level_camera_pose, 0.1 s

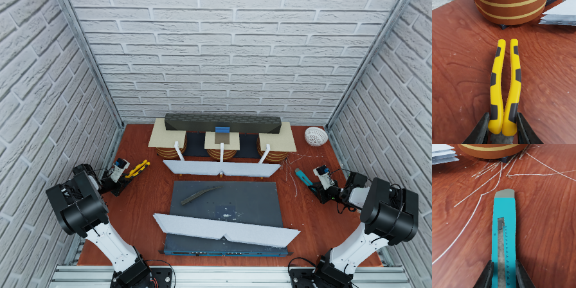R 442 876 474, -39 65 65, 86 2 50, 24. L -382 853 497, 40 63 66, 81 10 -58, 32. Camera 890, 1 78 63, 100 -1 0
R611719368461565565586502550024 L405713374540563566581510442032

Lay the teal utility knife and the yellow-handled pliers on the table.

R611719368461565565586502550013 L404718373538565566582509444021
